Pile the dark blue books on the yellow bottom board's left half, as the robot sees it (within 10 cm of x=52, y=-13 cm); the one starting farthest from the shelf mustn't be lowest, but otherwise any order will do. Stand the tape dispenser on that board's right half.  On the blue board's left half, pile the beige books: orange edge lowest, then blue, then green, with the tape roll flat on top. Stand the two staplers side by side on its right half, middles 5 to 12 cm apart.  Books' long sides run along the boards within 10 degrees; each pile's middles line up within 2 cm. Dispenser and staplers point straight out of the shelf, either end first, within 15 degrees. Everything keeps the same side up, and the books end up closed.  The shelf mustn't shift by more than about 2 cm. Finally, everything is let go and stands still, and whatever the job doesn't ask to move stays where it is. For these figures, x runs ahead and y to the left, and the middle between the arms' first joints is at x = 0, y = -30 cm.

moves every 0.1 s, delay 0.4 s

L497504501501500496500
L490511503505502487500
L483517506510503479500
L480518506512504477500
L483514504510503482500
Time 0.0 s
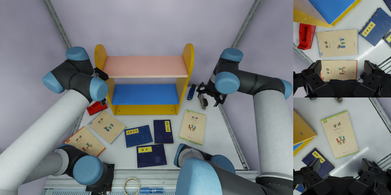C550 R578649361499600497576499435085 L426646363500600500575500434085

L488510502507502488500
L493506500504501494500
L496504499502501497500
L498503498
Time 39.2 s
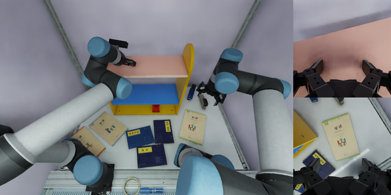C550 R580651365499600500577501437085 L466619412524573564594500466078

R532552565515488497500 L500510499
R534556564516487496500 L500509499
R534558562517486495500 L500509499
R534559558517485495500 L500510499
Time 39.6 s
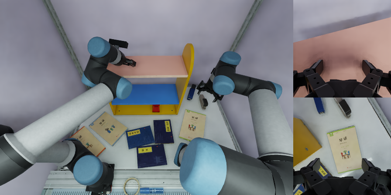C550 R586659379500600510582506443085 L466619412524573564594500466078

R532558553517485494500 L500510499
R530557547517485493500 L500509499
R528554541517485492500 L500509499
R525551535516486491500 L500510499
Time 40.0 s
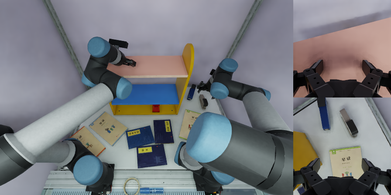C550 R594672395501597523588510453085 L466619412524573564594500466078

R522547529516486490500 L500509499
R519543523515487490500 L500509499
R516538517513488490500 L500510499
R513534513512489491500 L500510499
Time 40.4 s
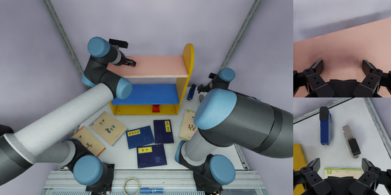C550 R601685406503593537593510466085 L466619412524573564594500466078

R510529509510490492500 L500510499
R508524506509492493500 L500509499
R506518503507493494500 L500509499
R504513501505495495500 L500510499
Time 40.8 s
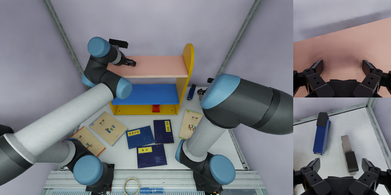C550 R606695412506587549597506477085 L466619412524573564594500466078

R502509500503497497500 L500510499
R501506500 L500509499
R500504499 L500509499
R500503499 L500510499
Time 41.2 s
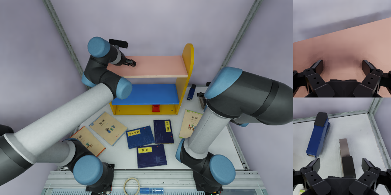C550 R608700414508583556599501484085 L466619412524573564594500466078

R500502499 L500510499
L500509499
L500509499
L500510499
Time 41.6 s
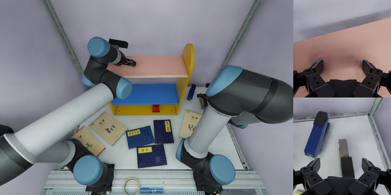C550 R608701414508582557599500486085 L466619412524573564594500466078

L500510499
L500509499
L500510499
R501500494500498500482 L500510499
R503500489500497500482 L500509499
R504500483500496500482 L500509499
R505499479500495500490 L500510499
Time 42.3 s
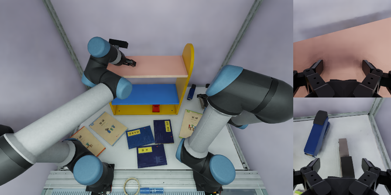C550 R608702413508582557599500486085 L466619412524573564594500466078

R506499477500494500490 L500510499
R506499477500494500500 L500509499
R506499478500494500500 L500509499
R505504485500495500495 L500510499
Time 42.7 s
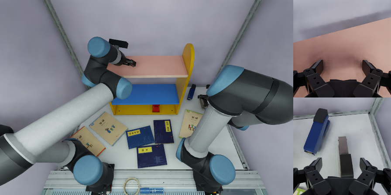C550 R609702411507582557599500488067 L466619412524573564594500466078

R504510491501495500495 L500510499
R504515497501496500495 L500509499
R503515499501497500490 L500509499
R502517504 L500510499
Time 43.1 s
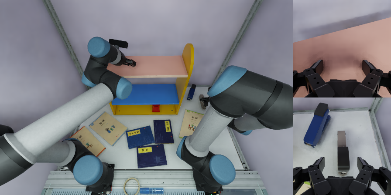C550 R610702405504582557600500493067 L466619412524573564594500466078

R502518507 L500509499
R501519510 L500509499
R501518513500500499504 L500509499
R501515513500500499505 L500509499
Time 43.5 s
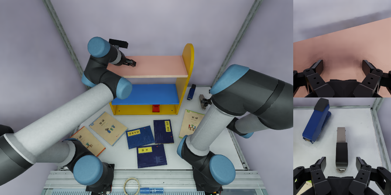C550 R611706404502582557600500496062 L466619412524573564594500466078

R501514513500500499505 L500510499
R501513512500500499505 L500510499
R501512512 L500509499
R501512511 L500509499
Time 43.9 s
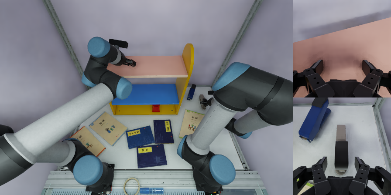C550 R611710406502582557600501496057 L466619412524573564594500466078

R501510510 L500510499
R501509510 L500510499
R501508509 L500509499
R501506508 L500509499
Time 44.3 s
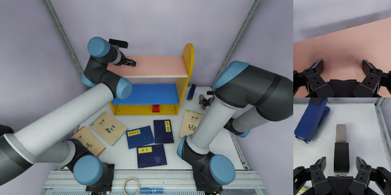C550 R611714409502582557600500496062 L466619412524573564594500466078

R501506507 L500510499
R501505507 L500509499
R501505507 L500509499
R501504506 L500509499
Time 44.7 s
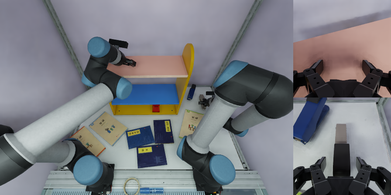C550 R611716410502582557600500496062 L466619412524573564594500466078

R501504506 L500510499
R501503506 L500510499
R501503506 L500509499
R501503505 L500509499
